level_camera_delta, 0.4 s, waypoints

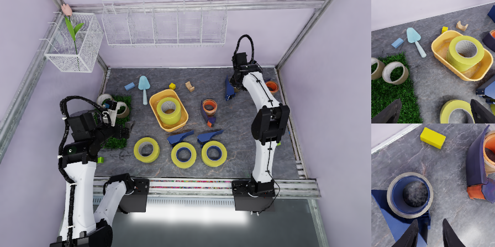R 289 747 537, 31 86 40, 81 -2 -58, 31. L -285 618 271, 26 65 71, 94 0 -34, 91. Camera 851, -3 93 38, 100 3 0

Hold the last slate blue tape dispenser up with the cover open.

R507506522506497496501 L500500500500500500501
